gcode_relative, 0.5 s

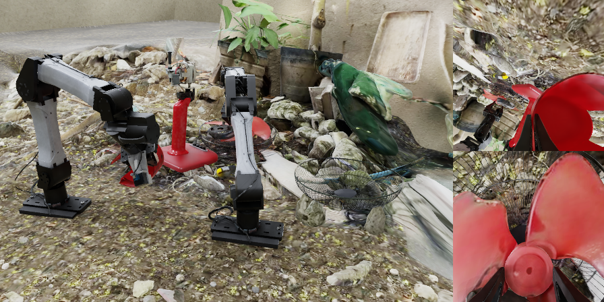R 545 -169 120, 42 -3 -91, -9 -100 0, 57. L 41 -14 166, 59 -20 -78, -15 93 -35, 5. Camera -841 -418 622, 89 19 -41, 21 -98 0

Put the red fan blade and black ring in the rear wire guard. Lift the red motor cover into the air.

T1 G91 G1 X-2.2 Y-1.0 Z5.4 A0.0 B0.0 C0.0 S17.0
T2 G91 G1 X-0.7 Y-0.2 Z0.0 A-0.1 B-0.1 C0.1 S0.0
